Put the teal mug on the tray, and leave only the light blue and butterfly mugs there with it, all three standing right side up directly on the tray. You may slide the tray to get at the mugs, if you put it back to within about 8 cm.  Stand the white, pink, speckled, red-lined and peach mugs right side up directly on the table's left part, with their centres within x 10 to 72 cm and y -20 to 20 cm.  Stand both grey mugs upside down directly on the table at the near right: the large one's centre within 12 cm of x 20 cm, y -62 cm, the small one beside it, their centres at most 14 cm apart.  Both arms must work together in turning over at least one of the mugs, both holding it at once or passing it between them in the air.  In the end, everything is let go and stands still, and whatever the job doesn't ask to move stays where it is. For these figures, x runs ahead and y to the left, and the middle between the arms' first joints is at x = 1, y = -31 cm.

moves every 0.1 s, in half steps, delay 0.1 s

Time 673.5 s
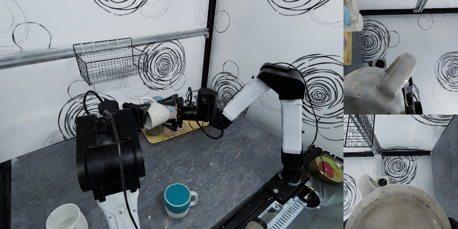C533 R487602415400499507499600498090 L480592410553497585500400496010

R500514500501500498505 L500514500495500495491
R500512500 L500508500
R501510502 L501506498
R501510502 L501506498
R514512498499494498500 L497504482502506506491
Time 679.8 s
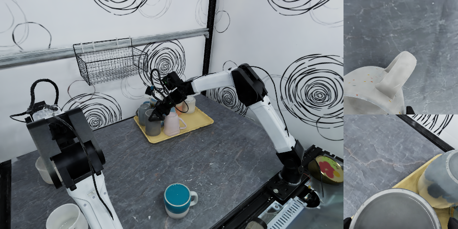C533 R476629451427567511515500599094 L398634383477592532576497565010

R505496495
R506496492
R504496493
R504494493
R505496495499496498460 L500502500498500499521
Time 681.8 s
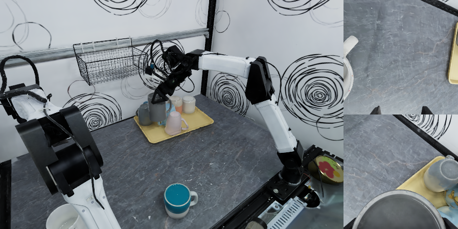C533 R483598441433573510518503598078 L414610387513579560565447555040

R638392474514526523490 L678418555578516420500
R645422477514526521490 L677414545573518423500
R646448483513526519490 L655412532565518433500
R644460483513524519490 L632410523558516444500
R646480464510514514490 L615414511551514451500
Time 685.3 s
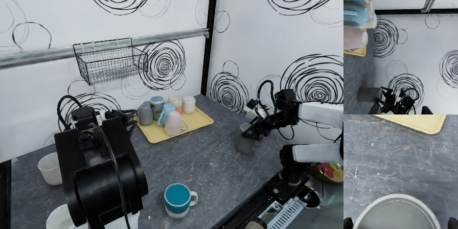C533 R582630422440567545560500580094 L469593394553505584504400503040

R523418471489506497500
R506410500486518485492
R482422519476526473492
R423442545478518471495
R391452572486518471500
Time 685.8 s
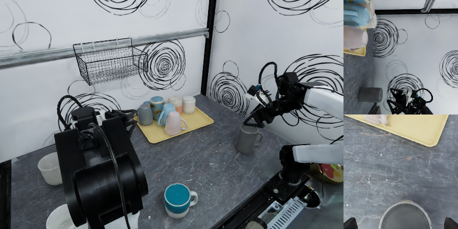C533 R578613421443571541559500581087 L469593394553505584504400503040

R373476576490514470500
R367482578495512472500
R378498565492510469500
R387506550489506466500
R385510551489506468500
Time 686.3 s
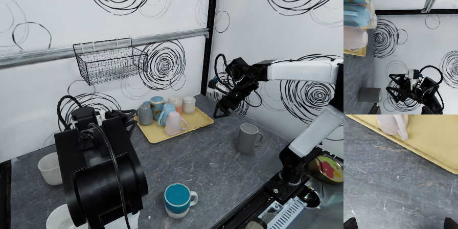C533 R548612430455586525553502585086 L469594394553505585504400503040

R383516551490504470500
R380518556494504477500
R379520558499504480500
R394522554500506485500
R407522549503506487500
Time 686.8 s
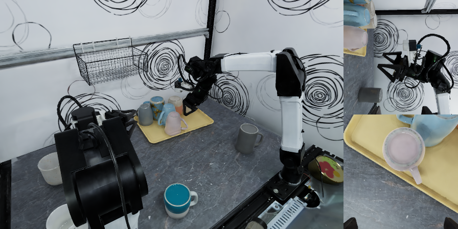C533 R517616441465592518550502587086 L469594394553505585504400504040

R439516535504504491500
R459508525504504493500
R485500514505500495500
R495490514506498498500
R503492510506498498500
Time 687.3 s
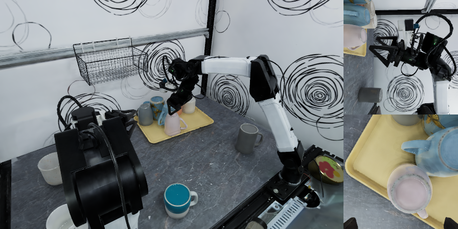C533 R504619446465592518550502587086 L469594394553505585504400504040

R504494509505498497500
R504494507505498497500
R504494507505500497500
R504494509505500497500
R504494509505500497500
R504494509
R504496507
R505502505
R505504503
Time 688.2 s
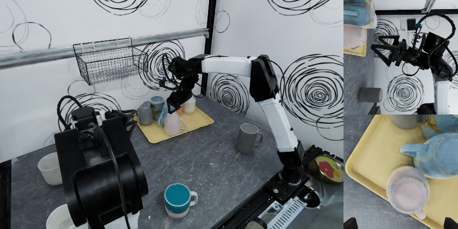C533 R504617447464591519549501587086 L469594394553505585504400504040

R504506501
R502506499
R500504500
R500504500
hold
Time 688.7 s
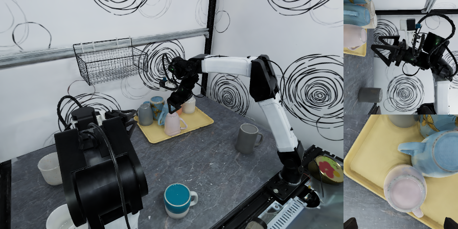C533 R504618447466592520549499587086 L469594394553505585504400504040

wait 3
R490516509501496504500
R482534519502492508500
R477562524502492508500
R478586526500494506500
R479590524499502502500
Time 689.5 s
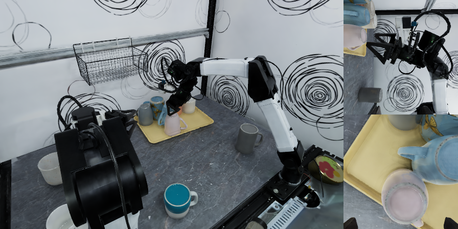C533 R502623449465591520547499588086 L469594394553505585504400504040

R476580519501508502500
R475550515501508504500
R477530514503506505500
R489510507501504504500
R498498501501502502500
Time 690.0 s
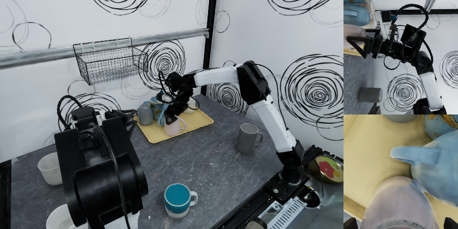C533 R500636452466592520548499588086 L469594394553505585504400503040

R499494498
R499494498
R499494498
R499494498
R499494498501502502460
R499496498501502502460
R499496498499500502460
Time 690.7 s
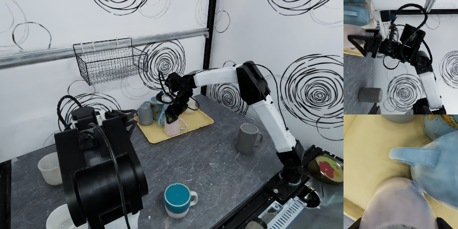C533 R500637452466592520549499587070 L469594394553505585504400503040

R501496498501500502460
R499496498501500502460
R508468492498500501490
R515442486495502497490
R522414459495506497490
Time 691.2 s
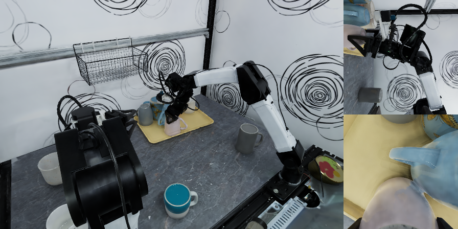C533 R500636452466592520549499587070 L469594394553505585504400503040

R528390435493510496490
R512362387475508515490
R492342349457506534490
R459326374445510566490
R439324408436514587490
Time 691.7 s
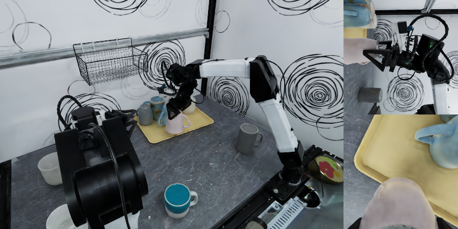C533 R502620437463593510553512584070 L469594394553505585504400503040

R432342437431516592490
R432358454427516593490
R441368457429512593490
R445364456432510594490
R451364455440506594490
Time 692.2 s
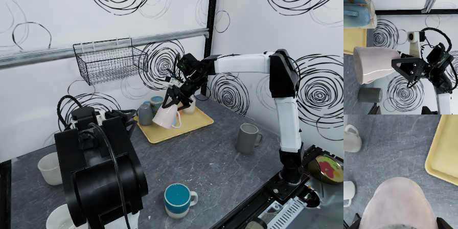C533 R496606425429568485551566556070 L469594394553505585504400503040

R453362456448502594490
R459386463455500588490
R463410468461498580490
R470424481468502576490
R477430490474506573490
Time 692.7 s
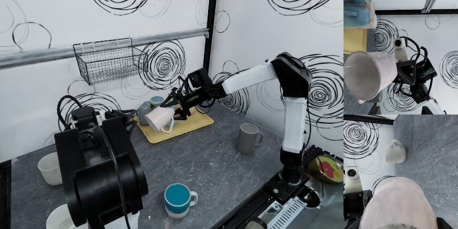C533 R492606418408533478530594516070 L469594394553505585504400503040

R478444493480508567490
R482462496482510558490
R485470498489508544490
R486466502499504535490
R486438504512500532490
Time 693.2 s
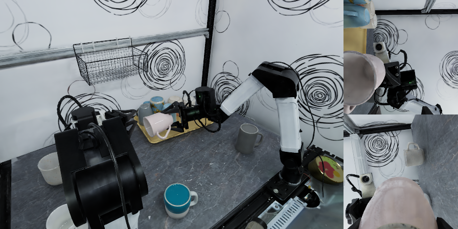C533 R491613416403512481514599491070 L469594394553505585504400503040

R491426504520496530490
R493430504522496527490
R492434502521496525490
R492436502521496525490
R492436502521496525490
R493436504521496525490
R492436502521496524490
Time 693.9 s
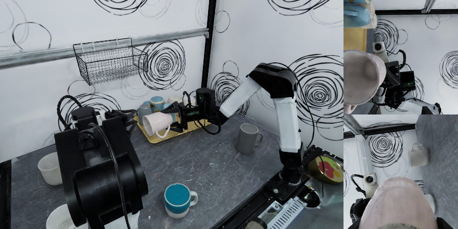C533 R490612416402509482511599491070 L469594394553505585504400503040

R493440504519496524490
R493448504518498520490
R495458503515500517490
R499476502509500510490
R501490502
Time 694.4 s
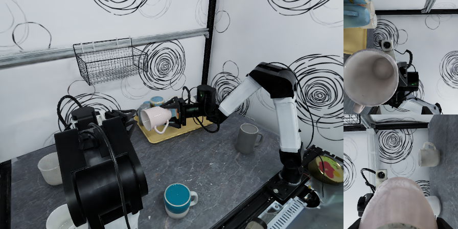C533 R489605416402501480502600498070 L469594394553505585504400503040

hold
hold
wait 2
L500496516502496499500
L501492535504490499500
L515494556504490499500
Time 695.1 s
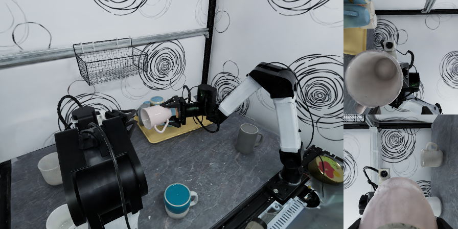C533 R489604416402500479500600500070 L469594395553505585504400504040

L526496568504490499500
L530502569501492498500
L531508564497494497500
L523508550497496497500
L516506539498496499500
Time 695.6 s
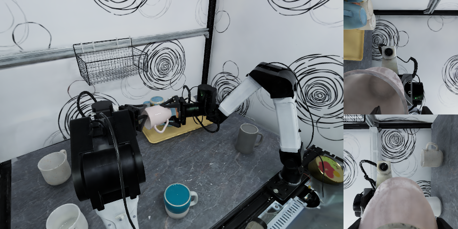C533 R489604416402500479500600500070 L477595407553505585503400505040

L508502514501500502500
L504496499503502503500
L498496494503502503460
L497496495503500503460
L497496495503500503482
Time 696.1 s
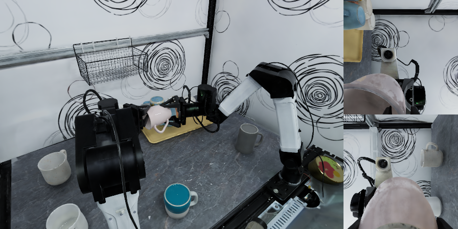C533 R489604415402500479500600499070 L479596410553506584504400504014

L498496494502500499491
L498496494502500499491
L498496494502500499491
R500500500502500499525 L500496494
R500500500502500499525 L501496496
R500500500502500499523 L503496495
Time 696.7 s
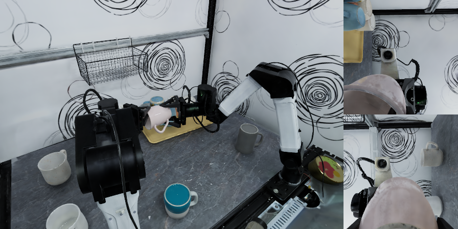C533 R489603416402499479499600499082 L479596410553506584504400504010

R501510498 L501490498
R503514497497500495500 L501488498
R503514497495500495500 L501488498
R520520499501496496500 L497494480501506504491
R536526497505490497500 L492502463500510508491
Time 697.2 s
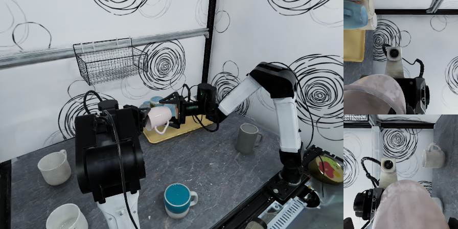C533 R489603416402499479498600501094 L479597410553507584504400505010

R567544520509488487500 L468516448490510519491
R590556543513486480500 L444524442485506529491
R595552572531488477500 L422534431479502537491
R590550584549486475500 L414542423472502542491
R576560586553484472500 L404556418461498549491
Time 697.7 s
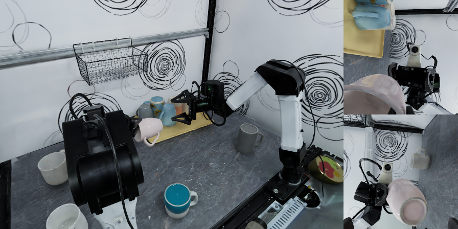C533 R502606427402507479504599515094 L469605401552522583515402517010

R567570584551482472500 L398568411452496554491
R571586589551486464500 L392570396443498560491
R571606599549492458500 L388570380436502562491
R578618608552490453500 L380558372430502566491
R583620613556488452500 L376554367425502567491
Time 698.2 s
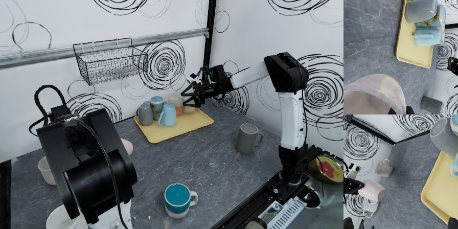C533 R514608454405528488516580558094 L444614386530559575544422544010

R589612619562486453500 L373554364420500566491
R596604622568484453500 L370548365418498567491
R599598619573484454500 L366538367420496566491
R603594616573486456500 L363530372422494566491
R592582608568490461500 L367516396436494562491
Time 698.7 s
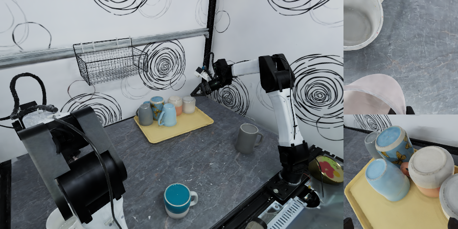C533 R530617484414551508528533590094 L417620366493588546565469569010

R579570605566494468500 L371506418447492559491
R554562573542496479500 L408510441459496540491
R535556547521498486500 L441512455469498525491
R510550508497496495500 L476504471480498509491
R497546480482496501500 L499496480488498501491
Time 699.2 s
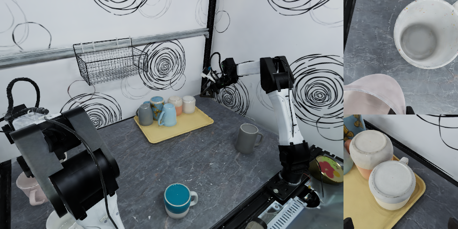C533 R543621501422556528528492596094 L401623356468591525566502575010

R493546475476496502500 L502494483491498498491
R496548476476498502500 L502494483491498498491
R496546476476498502500 L502496483489498499491
R496546478476498502500 L502496483489500499491
R496546476476498502500 L502494483489498499491
R498546478476498502500 L500494484492498500491
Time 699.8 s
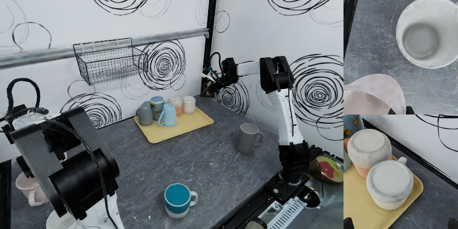C533 R543621502422556528527491596094 L401623356468592524566503575010

R497544480478498502500 L498496486492498502491
R498538484482498503500 L499502490
R497520488488500501500 L498500492
R498502494 L499500498
R499496496
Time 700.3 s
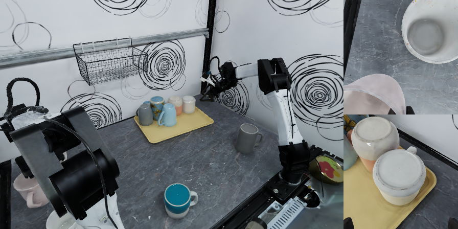C533 R543628499422559521527500596094 L401622354468593521565506576010

R500494500
R500496500
R500496500
R500496500
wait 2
R500496500
R501494502
R501494502
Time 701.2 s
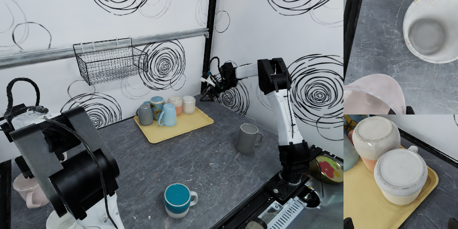C533 R543628499422559521527502596094 L401622354468593520565506576010

R501494502
R491508513504504499500 L491514506502502501491
R483522523506508498500 L487530512505502503491
R463538532506508500500 L488550511
R447556536508508500500 L495572505
R438580533501506498500 L505578497
R439590528499506496500 L507570494497500495491
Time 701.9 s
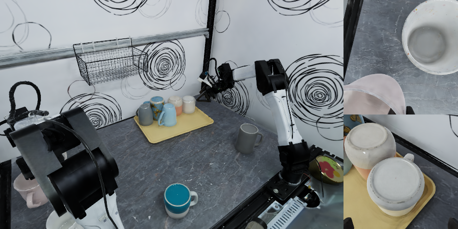C533 R538631501421556524528499596094 L399626355465591523565506575010

R447570526497506495500 L507552496498500494491
R457544526499506496500 L505544497
R462526520497506495500 L509530494
R464524513494506493500 L512518491496500493491
R466526511494504493500 L512514491496500493491
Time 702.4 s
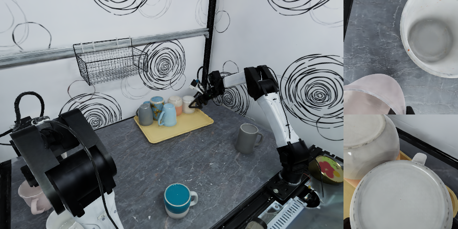C533 R528640503421558522528502596094 L400632355466591522566506575010

R467530509494502493500 L510512491497500495491
R480524509499500496500 L511512493497500495491
R492512508504498499500 L509512494497500495491
R500512508 L509512494497500495491
R500510508 L509512494497500495491
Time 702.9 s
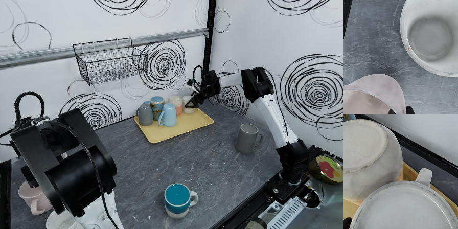C533 R523640503421558521527502596094 L400632355466591522566506575010

R498510509504498499460 L509512494497500495521
R498512509504498499460 L507510494498500494521
R495512505502498499460 L507510494499500496517
R495512505504498499460 L507510496
R495510505504498499460 L507510496
